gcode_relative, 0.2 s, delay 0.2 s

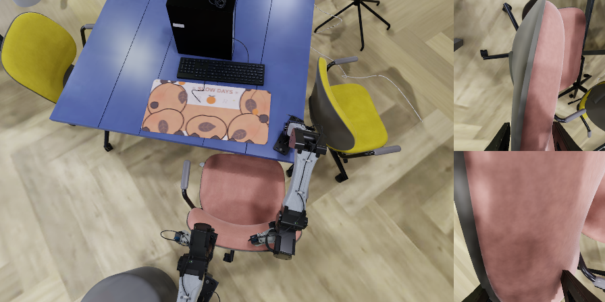R -164 45 49, -19 20 -96, 62 -73 -27, 65. L 75 173 55, 5 -37 -93, 26 -89 37, 45. Camera 9 154 1074, 18 -30 -94, -86 -51 0

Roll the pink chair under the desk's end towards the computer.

T1 G91 G1 X21.3 Y-6.4 Z0.9 A-0.2 B0.2 C-0.1 S63.8
T2 G91 G1 X22.8 Y-7.6 Z0.2 A0.6 B-1.0 C0.3 S41.8
